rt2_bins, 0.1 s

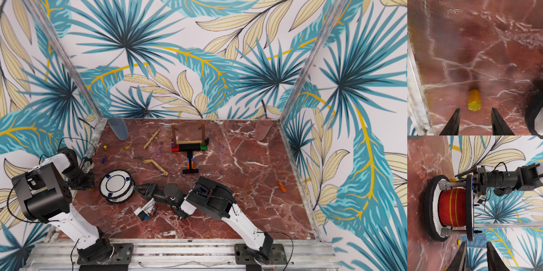R 239 217 91, 27 96 0, 0 0 100, 26. L 267 466 37, -1 0 -100, 8 -100 0, 36. Camera -110 -60 911, 63 -2 -78, 0 -100 2

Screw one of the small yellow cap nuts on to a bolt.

0 128 128 128 128 128 128 184 128 128 126 128 128 128 154
